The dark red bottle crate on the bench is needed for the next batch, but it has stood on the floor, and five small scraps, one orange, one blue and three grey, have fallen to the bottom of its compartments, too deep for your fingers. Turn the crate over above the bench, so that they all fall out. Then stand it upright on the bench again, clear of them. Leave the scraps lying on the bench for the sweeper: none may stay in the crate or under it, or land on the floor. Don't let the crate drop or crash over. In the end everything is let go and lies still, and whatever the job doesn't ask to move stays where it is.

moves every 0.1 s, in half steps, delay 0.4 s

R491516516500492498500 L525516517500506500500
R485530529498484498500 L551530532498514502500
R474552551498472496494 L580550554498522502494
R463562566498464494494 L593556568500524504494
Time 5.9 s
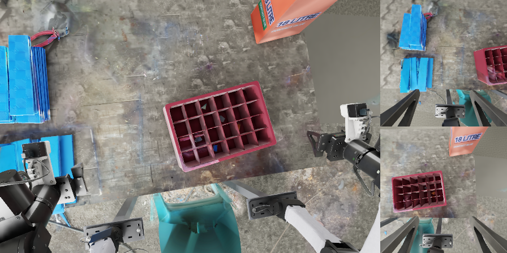C582 R615653262494587548599500511092 L440656239495589545599499514092

R456568576500458494493 L597562578500524504493
R452566580502454496500 L596566586502524504500
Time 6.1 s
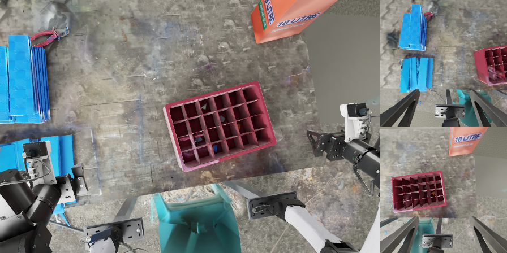C582 R615654262494588548599500512092 L441657239495590544599499513092

R454564582504450496493 L596566588502524504494
R452566582504448496495 L598566589504526504500
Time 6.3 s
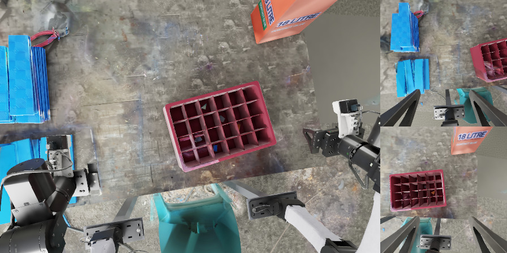C582 R613659265493589545598499517088 L450662243499591542600499504088

R450570580504446496493 L600566589504528504493
R448572576504442498495 L602568587504532504495
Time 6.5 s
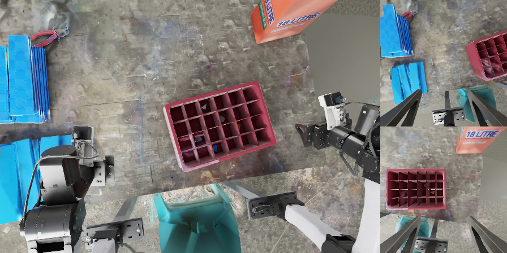C582 R611664269491590542597498524085 L456666246502592540600500496085

R449576574502440498493 L602572585502536504493
R449578572502438498495 L602572585502540504495
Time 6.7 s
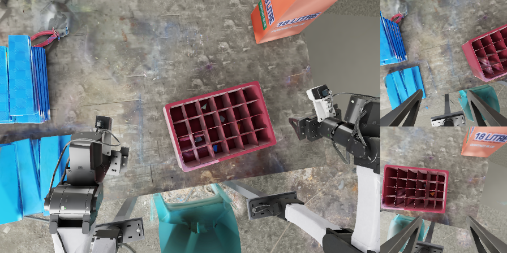C582 R608671276488591540593497537080 L467674254505593537599501486080

R447578574502434496492 L604568587504546504492
R446570576504430496494 L608560591506550502494
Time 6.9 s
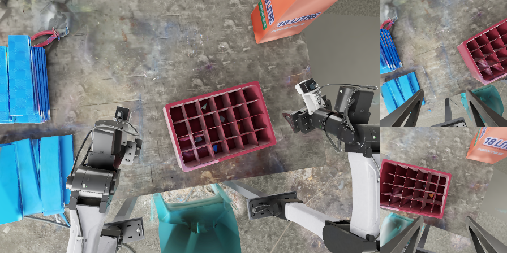C582 R606677282485592537588495548076 L476680260507593536597501477076

R448566578506426496491 L610560591506556500491
R449570574504422496493 L612566585504562500494
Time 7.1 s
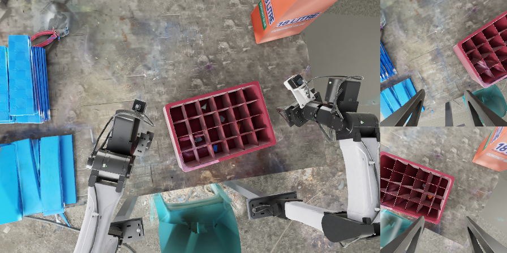C582 R604683286482592534583495556073 L482685264509594533596501471073

R451580566500418496493 L607574577500568500494
R453586556496414496500 L601580569496572500500
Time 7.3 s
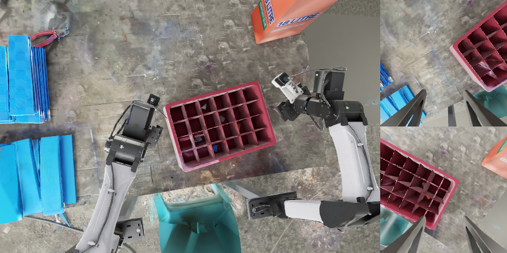C582 R600693292479594527571496570066 L490696270509595528591503459067

R458588538492410496500 L588580556494576500500
R463588522488410493500 L576580542492578500500
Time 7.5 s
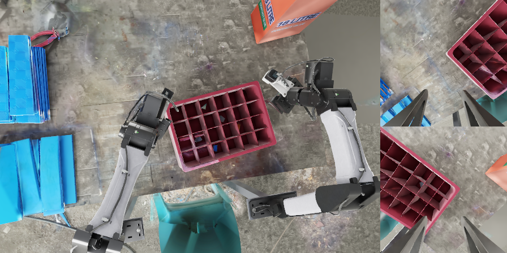C582 R598700298477594523558495581061 L498702277511596527585504448061

R470578503486416493500 L555572517488574501500
R475568487482422495500 L542564502486568503500
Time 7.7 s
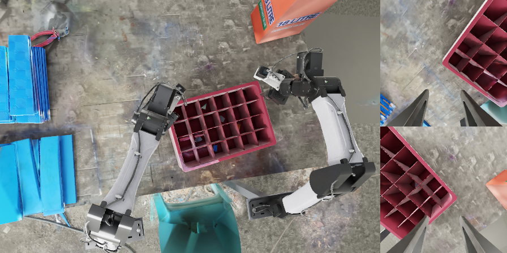C582 R595707306475595520542492590057 L505710284514596524577505436058

R481554473482434495500 L527552487484558503500
R487544469482446495500 L519542481484548501500
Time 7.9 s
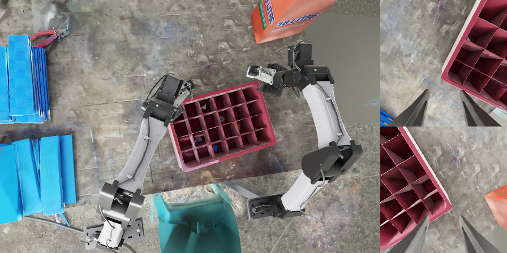C582 R594714312475596516523490597056 L511717291517596522565506424057

R492528462480464497500 L513528473486534499500
R492518464482476497500 L509516470486524497500
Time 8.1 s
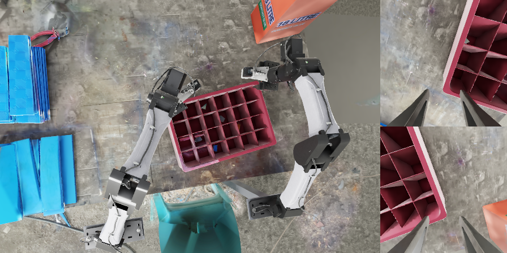C582 R592721316475596511503490599056 L515723294519596518552506415057

R492512462482486499500 L507510472488514497500
R492510464484490499500 L507508476488510497500
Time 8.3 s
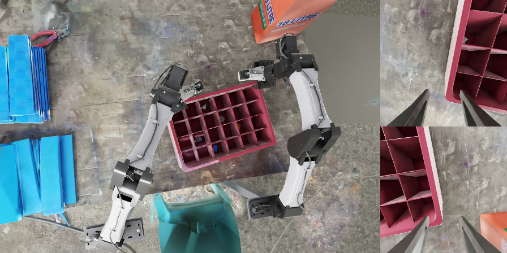C582 R591725317476597506488491599056 L517726296520597515541506409057

R492510466484494499500 L507508478488508497500
R491510468484494499500 L507508478488508497500
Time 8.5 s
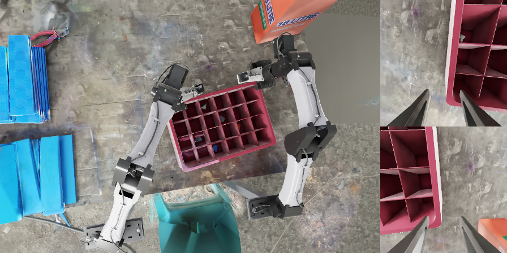C582 R591726317476597504480491598056 L517728295520597513534505406057

R491510472486496499500 L507508482490506498500
R495508478488498501500 L505508486492504498500
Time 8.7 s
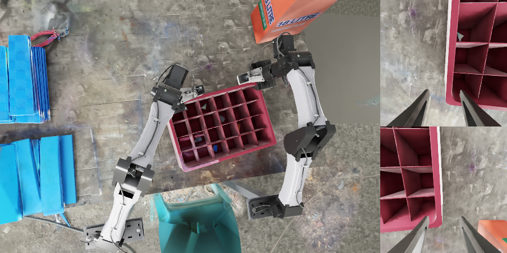C582 R591726317477597503478492597056 L517728295520597512532505406057

R499504484492500502500 L504506490
R500502492 L502502496
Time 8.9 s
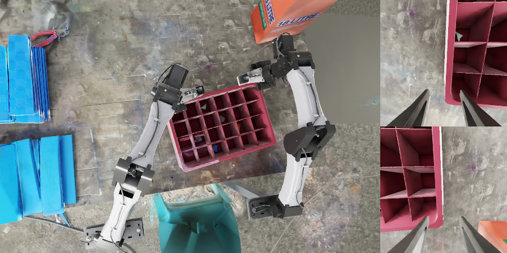C582 R591726316477597501477493597056 L517728294520597510531504405057

hold
hold
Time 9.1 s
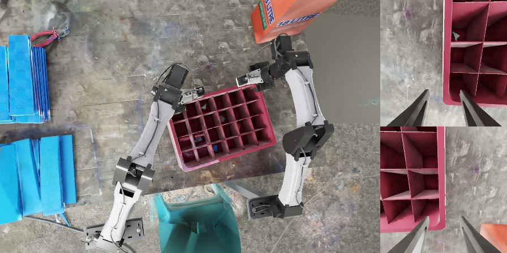C582 R590727315477597499476495597056 L517728293521597508530502405057

hold
R498526504 L504524504
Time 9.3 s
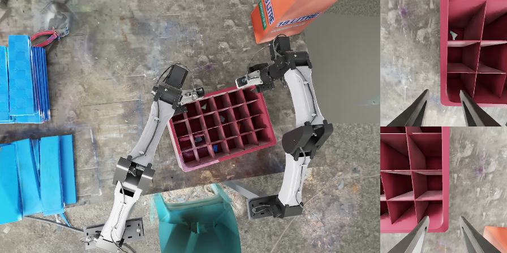C582 R590728313477597495475499597056 L518729292522597506529499404057

R498552508 L506548506
R498576506 L506572506
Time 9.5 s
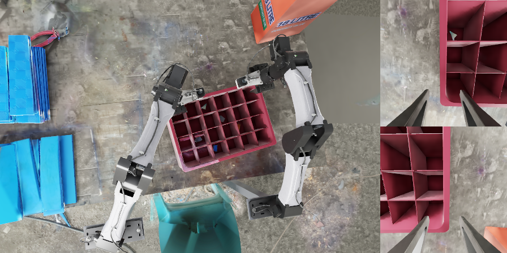C582 R590728312477597495475499597056 L518729292522597506529499404057

R498590510500500500500 L504592502498500500500
R497582512 L504588500
R497568518 L506574504
R497552514 L506554506
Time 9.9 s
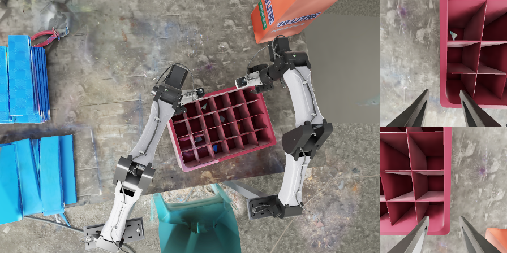C582 R590730312477597494475500597056 L518731292522597506529499404057

R497542516506500500500 L508542508
R497536514 L506536506
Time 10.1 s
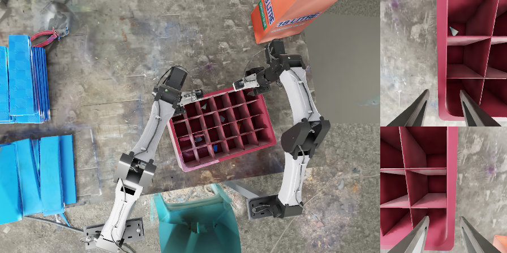C582 R590737311478597492475503597056 L518738291521598504529497404057

R498534510 L504538502
R497510512 L500522498
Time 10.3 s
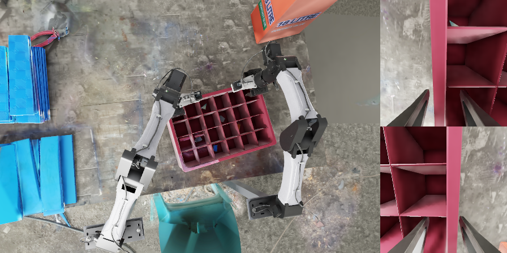C582 R590742311478597491475503597056 L518743291521598503529496404057

R501492514506500500500 L498506496
R501492512506500500500 L496504494
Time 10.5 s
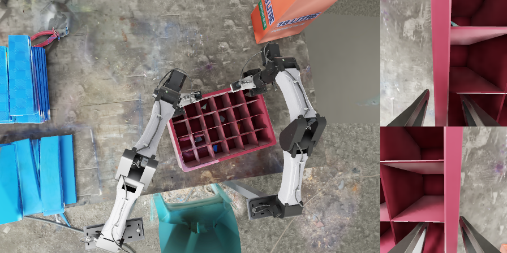C582 R590744312478597492475503597056 L518744292522597504529498404057

R501492512506502500500 L496504496
R501492512 L496504496
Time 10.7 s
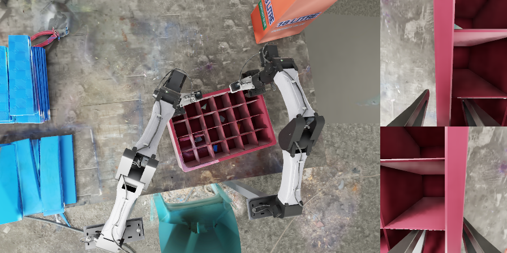C582 R589745311477597491475503597056 L519745293523597505529498404057

R501494512 L496504496
R501492512 L496506496
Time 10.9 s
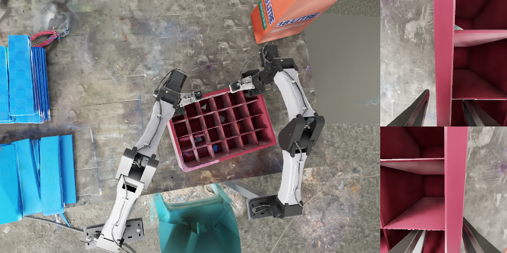C582 R589745311477597491475503597056 L519745293523597505529498404057

R501494512 L496504496
R501492512 L496504496
R501494512 L496504498
R500494510 L494502498
R500494510 L492500500
R500494508 L492500500
R500494508 L492498500
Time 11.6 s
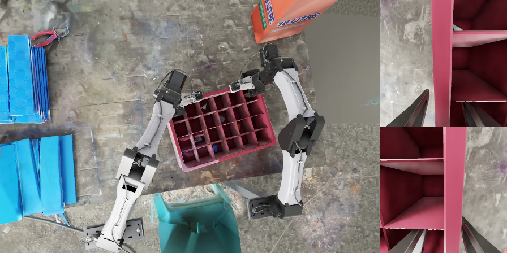C582 R589745312477597491475503597056 L519745293523597505528498404057

R500494508 L492498500
R500494506 L494498500
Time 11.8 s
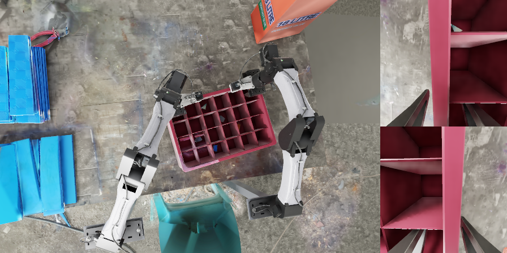C582 R589745312477597492475502597056 L520746292524597505528498404057

R500494504 L494498498
R502494504 L494498498
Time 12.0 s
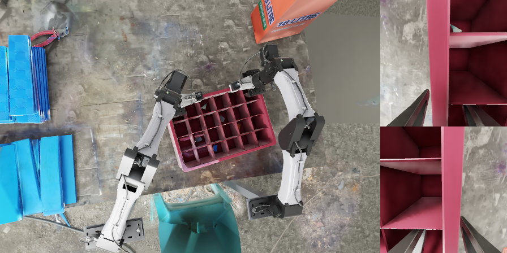C582 R589745312477597492475502597056 L520746292524597505528498404057

R502494504 L494498498
R502494502 L496498498
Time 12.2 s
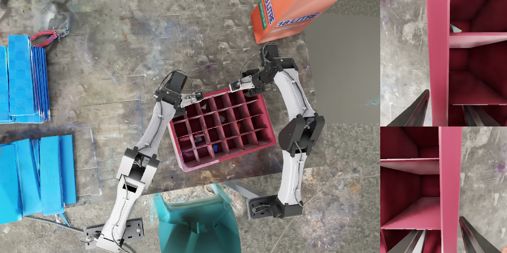C582 R589745312477597492476502597056 L520746292524597505528498404057

R500494502 L496498498
R500494502 L498498498
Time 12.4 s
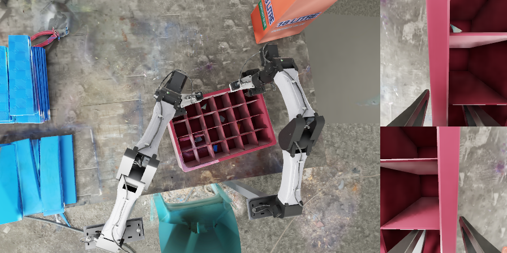C582 R589745313477597493476502597056 L520746292524597505528498404057

R502494502 L498498498
R502494502 L498498498
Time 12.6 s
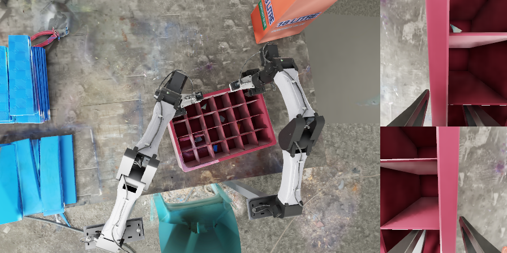C582 R589745313477597493476501597056 L520746292524597505528498404057

R502494502 L498498498
R500496502 L498498498
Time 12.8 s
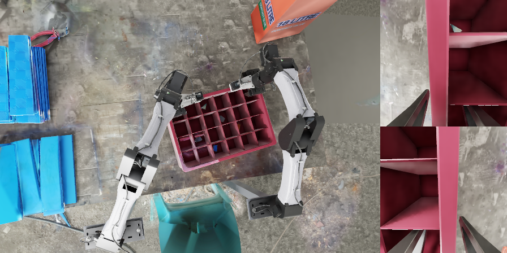C582 R589745313477597493476501597056 L520746292523597505528498404057

R500496500 L498498498
R500496498
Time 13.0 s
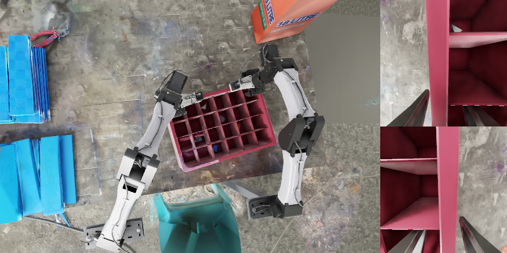C582 R589745313477597493476501597056 L520746292523597505528499404057

R502496496
R502498494
R500500492
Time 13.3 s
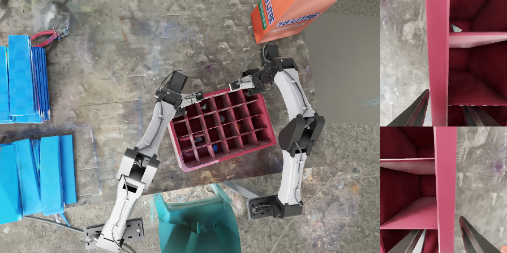C582 R589745313477597494476501597056 L520746292523597505528499404057

R500502492
R500502492
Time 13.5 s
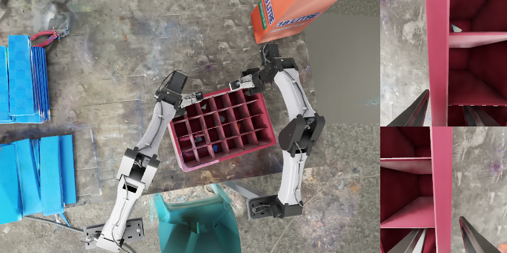C582 R589745314477597495476500597056 L520746292523597505528499404057

R500502492496498500460 L498498498498500500460
R500502492496498500460 L498498498498500500460
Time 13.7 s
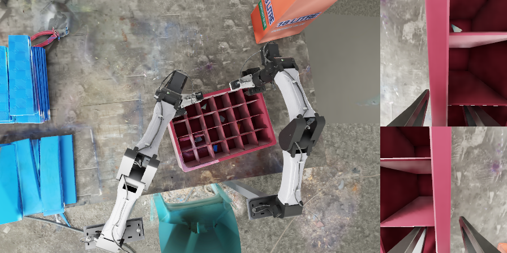C582 R589745314477597495476499597056 L520746292523597505528499404057

R500500492496498500464 L500496508500500498463
R500502494498500500483 L510496502498502494482
R500502490496502500487 L512498499496502492487
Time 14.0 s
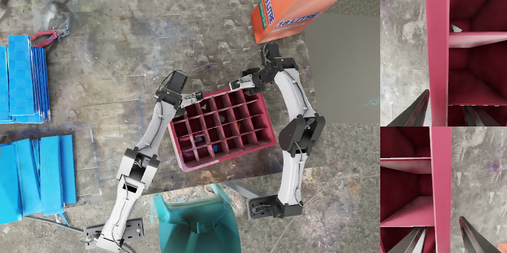C582 R589745314477597495476499597046 L520746292523597505528498404047

R500502490494504500487 L512496499494502492487
R500502490494504500487 L512498499494502492487
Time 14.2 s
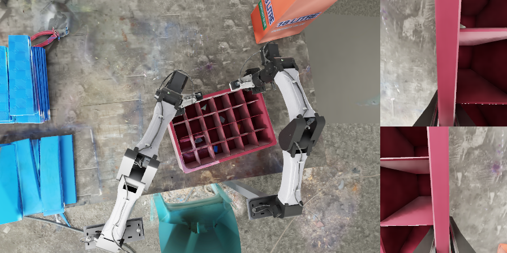C582 R589744314477597495475499597015 L518746292519598506529500404016

R501496488494504500490 L514490499496502492490
R501490486 L514486497496502490490
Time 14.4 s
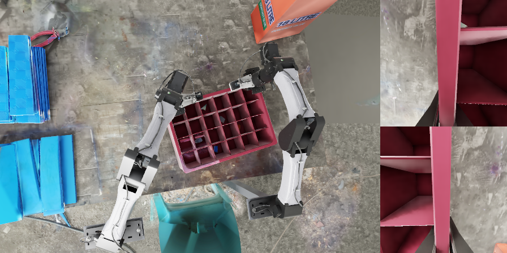C582 R589744314477597496473498596013 L518746293519598507529501404014

R503480482 L514476495498502490490
R503472476 L516466493500502490490
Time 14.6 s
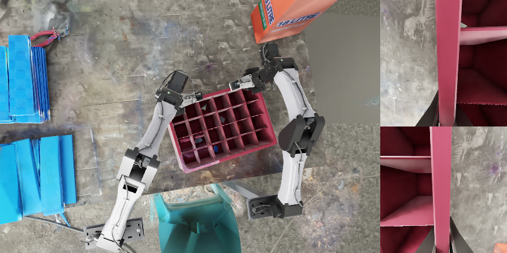C582 R589744314477597496473498596013 L518746293518598507529501404014

R505454470496504500490 L516448491502502490490
R508434464 L517430487504500490490
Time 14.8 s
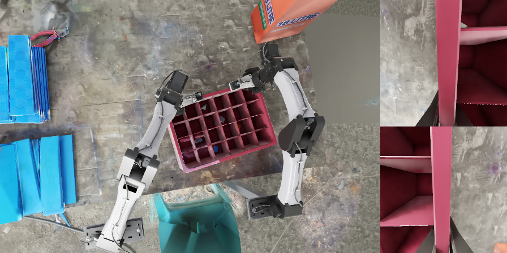C582 R589744314477597496473498596013 L518746293518598507529501404014

R501402474498504502490 L512398497508500490490
R494370490504502504490 L505366514514500493490
R490336502512504505490 L497330532524502493490
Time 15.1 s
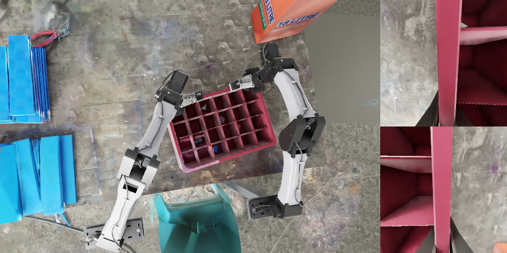C582 R589744314477597496473498596013 L518746293518598507529501404014

R490352500510504504490 L499346530522502493490
R484340499512504507490 L492330536526502493490
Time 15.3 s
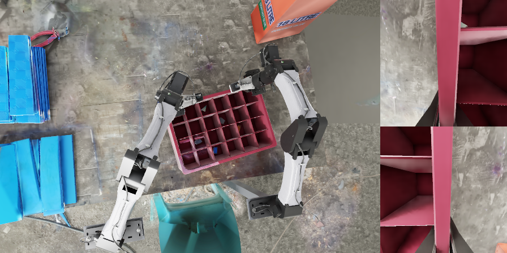C582 R589744312477597495474498596013 L518745291518598506528501404013

R480334507520506509490 L486322541532504493490
R482366501514506509490 L486352533526504493490
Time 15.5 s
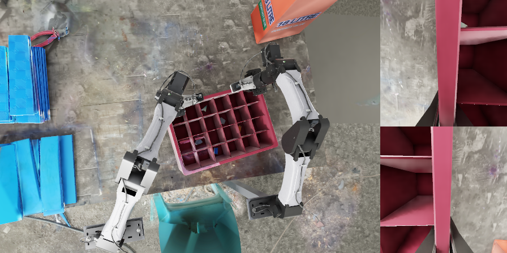C582 R589740312477597497474497596013 L518741291517598508528502404013

R477354511524506511490 L482336541534504494490
R482380505518504509490 L488362534530502493490
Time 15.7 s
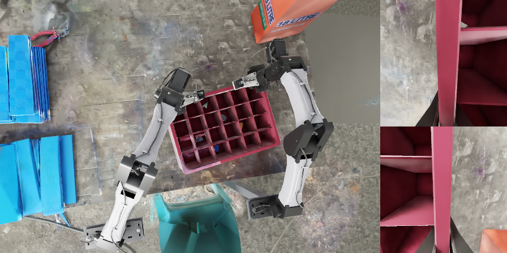C582 R589733314477597500474493596013 L518735293517598511528506404013

R477360519528504511490 L486342543538502494490
R481378515524504511490 L490360538534502492490
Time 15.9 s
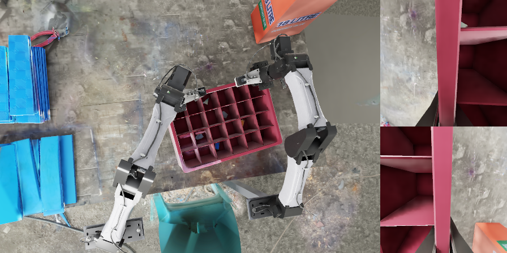C582 R588724316476597506474488596013 L517726296516597516527511404013

R477350527535504514490 L486334549544504494490
R481368521532504511490 L490350544540504492490
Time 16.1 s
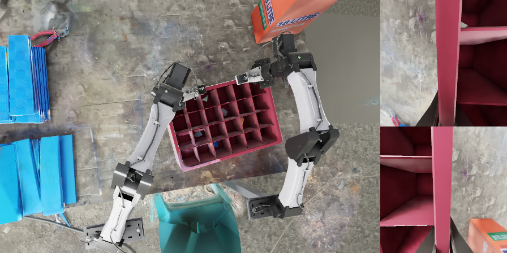C582 R587719317475596509475484596013 L515721297515597520527515405013

R474344535541504514490 L486326553548504494490
R479364531537504514490 L490346546544504492490
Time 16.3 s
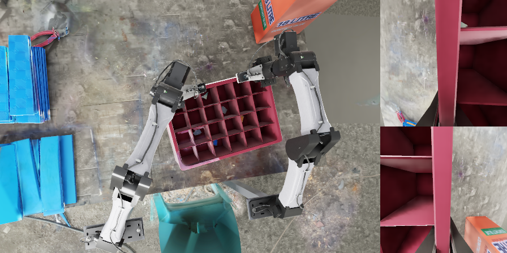C582 R586715319474596513475481595013 L514717299514596523527519405013

R481382527534502512490 L492364540540504492490
R478364537541504514490 L492350546546504492490
